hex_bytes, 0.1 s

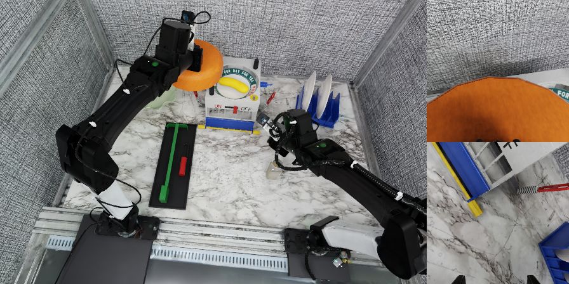R 222 705 462, -14 68 72, 60 -52 61, 45. L -57 517 637, 24 43 87, 96 1 -27, 21. Camera 871, 1 86 51, 100 -1 0

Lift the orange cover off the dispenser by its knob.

83F7C97FE8317FC78D8837AB76E7B98337F37E5FFF
